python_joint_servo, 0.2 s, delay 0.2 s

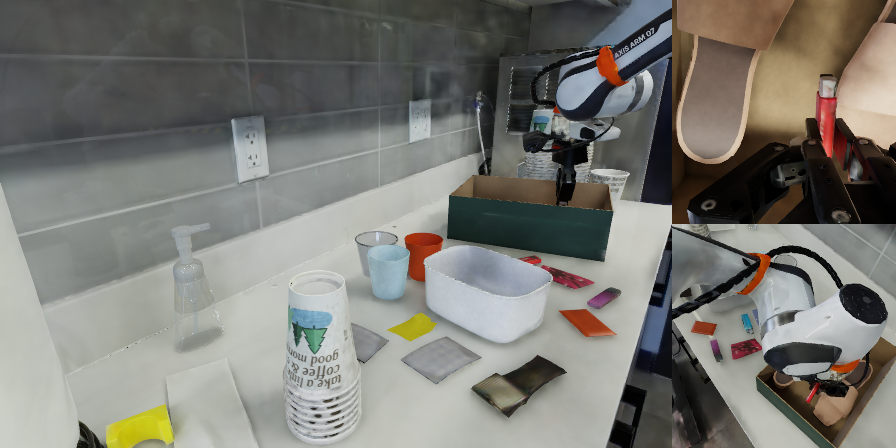R joints 99 -48 -134 -96 -42 126 131, 498 -460 71, 1 -1 -100, 49 -87 1, 13. Camera 84 534 373, 75 -58 -32, -62 -79 -4
arm.servo_j([1.720, -0.833, -2.333, -1.676, -0.726, 2.202, 2.288])
arm.gripper.move(0.013)

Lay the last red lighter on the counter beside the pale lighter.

arm.servo_j([1.649, -0.695, -2.232, -1.677, -0.616, 2.062, 2.222])
arm.gripper.move(0.000)
